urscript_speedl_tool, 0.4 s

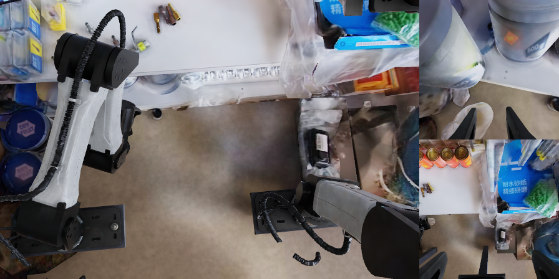R 236 404 288, -4 89 46, 100 1 7, 94. L -241 924 262, -34 72 61, 93 18 31, 34. Camera 1021, 4 98 21, 100 -4 0

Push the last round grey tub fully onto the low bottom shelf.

speedl(in_tool([0.000, 0.000, 0.000, 0.00, 0.00, 0.00]), a=5) # right
rq_move(0) # right
speedl(in_tool([-0.003, -0.093, 0.002, 0.06, -0.13, -0.18]), a=5) # left
rq_move(166) # left
